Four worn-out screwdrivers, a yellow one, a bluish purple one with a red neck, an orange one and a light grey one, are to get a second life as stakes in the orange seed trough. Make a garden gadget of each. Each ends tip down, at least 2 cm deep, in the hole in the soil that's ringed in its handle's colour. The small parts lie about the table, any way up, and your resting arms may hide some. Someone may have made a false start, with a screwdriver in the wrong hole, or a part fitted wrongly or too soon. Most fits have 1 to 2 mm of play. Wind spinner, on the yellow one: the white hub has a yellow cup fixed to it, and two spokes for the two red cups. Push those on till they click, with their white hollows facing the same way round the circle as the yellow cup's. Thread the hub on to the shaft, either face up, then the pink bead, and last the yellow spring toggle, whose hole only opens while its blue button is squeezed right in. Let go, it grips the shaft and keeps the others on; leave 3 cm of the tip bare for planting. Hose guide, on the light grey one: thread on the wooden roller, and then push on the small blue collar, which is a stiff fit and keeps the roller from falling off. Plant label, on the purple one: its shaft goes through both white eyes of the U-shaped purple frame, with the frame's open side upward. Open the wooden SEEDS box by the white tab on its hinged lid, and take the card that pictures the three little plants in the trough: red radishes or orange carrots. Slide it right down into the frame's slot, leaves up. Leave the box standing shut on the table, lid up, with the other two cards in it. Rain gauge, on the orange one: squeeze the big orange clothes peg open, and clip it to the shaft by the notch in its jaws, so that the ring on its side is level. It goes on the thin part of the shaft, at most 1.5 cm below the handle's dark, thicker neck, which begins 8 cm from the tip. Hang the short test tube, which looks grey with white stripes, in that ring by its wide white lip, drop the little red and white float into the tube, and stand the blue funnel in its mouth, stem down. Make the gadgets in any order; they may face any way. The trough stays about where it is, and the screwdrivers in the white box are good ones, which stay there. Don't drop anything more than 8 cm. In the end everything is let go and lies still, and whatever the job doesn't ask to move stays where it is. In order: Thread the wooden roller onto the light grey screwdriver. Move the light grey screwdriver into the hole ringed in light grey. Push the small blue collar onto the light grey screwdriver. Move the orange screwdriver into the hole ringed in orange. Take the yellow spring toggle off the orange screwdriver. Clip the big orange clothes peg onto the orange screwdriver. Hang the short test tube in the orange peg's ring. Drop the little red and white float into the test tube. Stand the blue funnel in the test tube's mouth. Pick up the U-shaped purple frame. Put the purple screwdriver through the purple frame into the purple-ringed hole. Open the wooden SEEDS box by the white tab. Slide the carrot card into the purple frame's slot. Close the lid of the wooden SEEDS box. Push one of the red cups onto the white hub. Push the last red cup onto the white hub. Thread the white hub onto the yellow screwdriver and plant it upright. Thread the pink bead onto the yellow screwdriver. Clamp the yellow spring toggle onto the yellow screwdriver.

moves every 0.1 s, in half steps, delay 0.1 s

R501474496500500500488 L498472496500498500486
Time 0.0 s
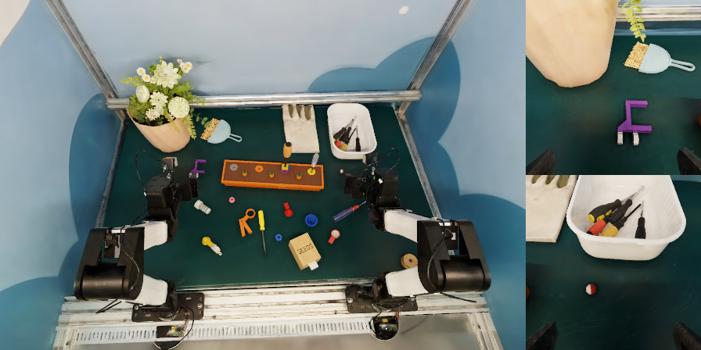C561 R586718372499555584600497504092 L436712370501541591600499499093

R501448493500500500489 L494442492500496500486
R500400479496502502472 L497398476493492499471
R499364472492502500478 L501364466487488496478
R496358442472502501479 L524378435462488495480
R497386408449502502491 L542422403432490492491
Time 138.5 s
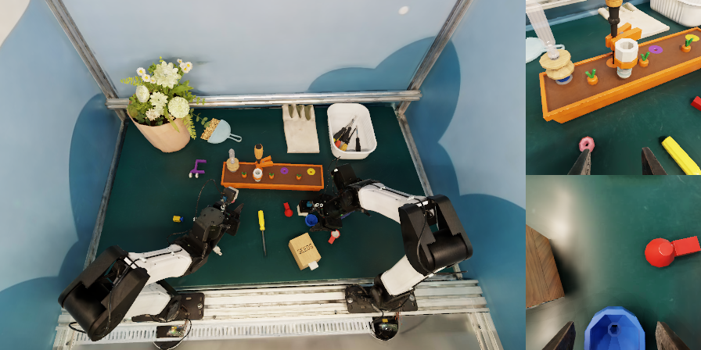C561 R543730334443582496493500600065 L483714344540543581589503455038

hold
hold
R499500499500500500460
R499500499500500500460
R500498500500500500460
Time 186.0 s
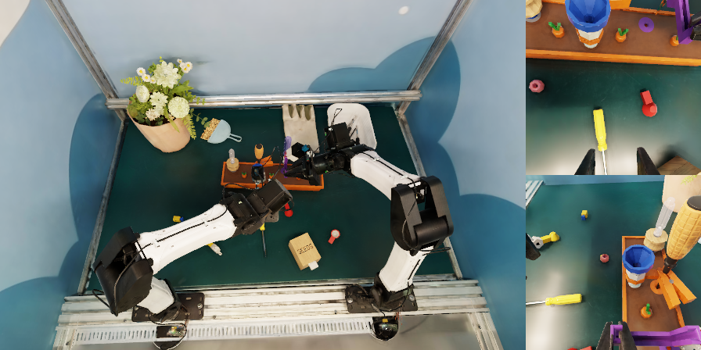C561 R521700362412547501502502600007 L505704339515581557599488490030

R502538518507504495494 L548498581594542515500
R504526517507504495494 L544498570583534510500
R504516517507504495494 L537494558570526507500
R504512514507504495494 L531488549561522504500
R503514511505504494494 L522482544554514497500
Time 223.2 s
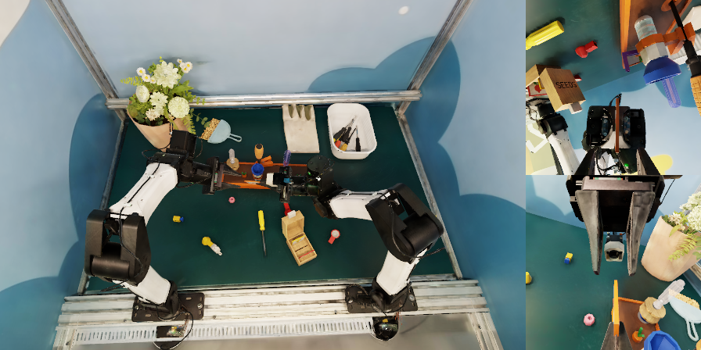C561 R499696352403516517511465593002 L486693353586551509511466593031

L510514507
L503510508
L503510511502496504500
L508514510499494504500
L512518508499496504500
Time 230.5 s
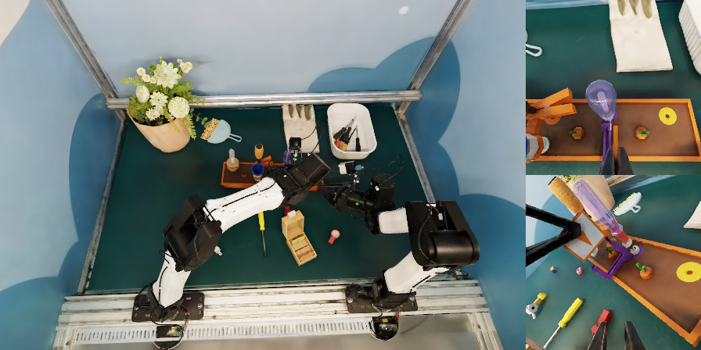C561 R549711355416526548554556563016 L526700369503566575600501496002

L492516509503498508498
L495512506502498507498
L494506503
L497500503
L499496501
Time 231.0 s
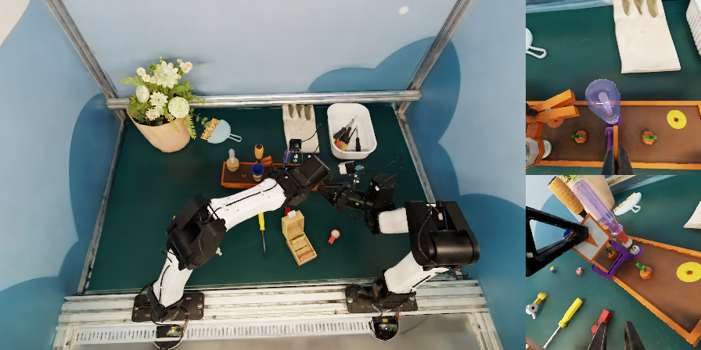C561 R549711355416526548554556563016 L525702370499565576600505497002

hold
hold
L499498499501502499498
L497500497504504498498
L497500494506506497498
L498490493507506495498
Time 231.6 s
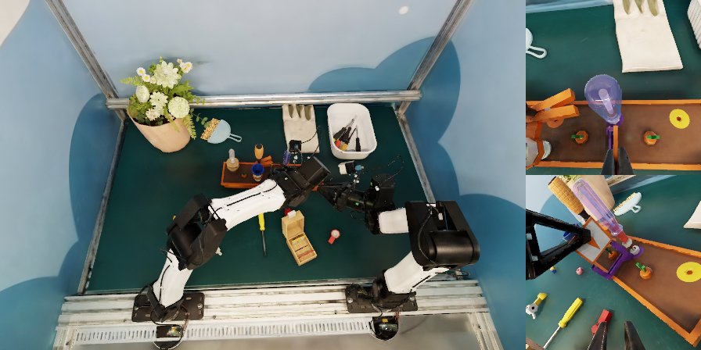C561 R549711355416526548554556563016 L525704370499564577600506496002

L498484490508508494498
L497484489507508493498
L495484487507508493498
L498484487505506491498
L500488492504506493498
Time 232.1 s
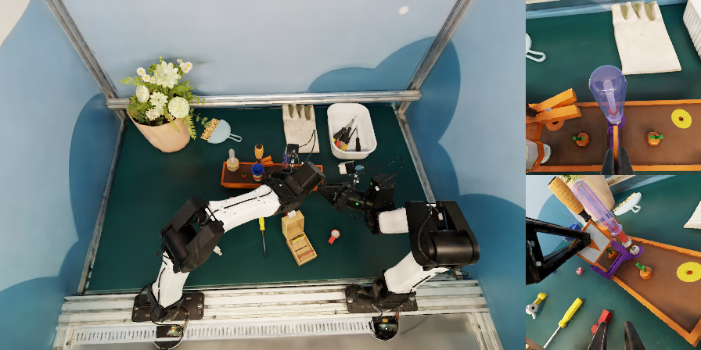C561 R549711355416526548554556563016 L523704369503560580600504494002

L500494494503504494498
L501492496501504496498
L501492496
L501492496
L501492496
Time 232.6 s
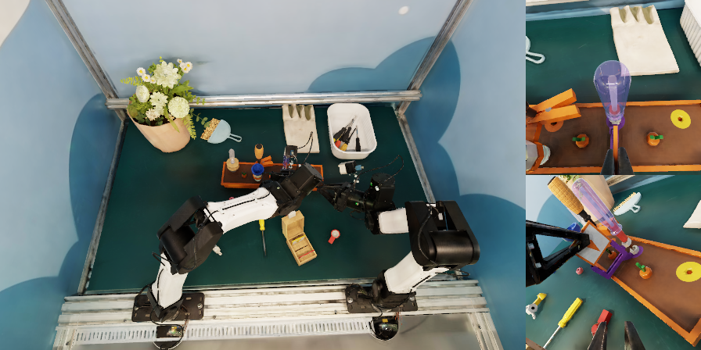C561 R549712356416526548554556563016 L523705369504559581600503493002

L500492494
L500492494
L501492496
L503492497
L501490499
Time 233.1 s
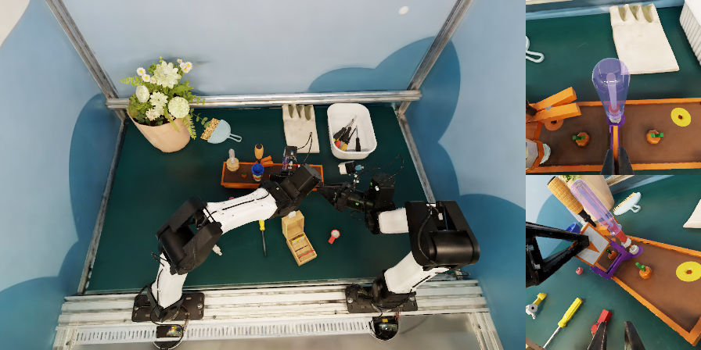C561 R549712356416526548554556563016 L523705369505559581600502492002

L500490500
L500490500
L499494501
hold
hold
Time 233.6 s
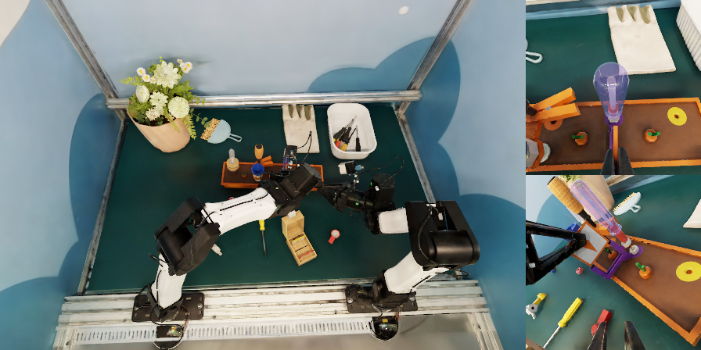C561 R549712356416526548554556563016 L523704368506559580600501492002

hold
L500502503
L499506501
L500510503
L499514504
L499518504
L500522506
L503526506
L506528505
L506526505
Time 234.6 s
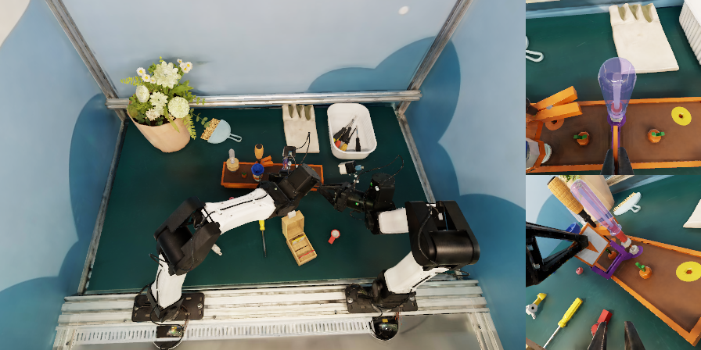C561 R549712356416526548554556563016 L522705369506559581600501492002

L504526504
L504526504
L503526506
L503526506
L504526504
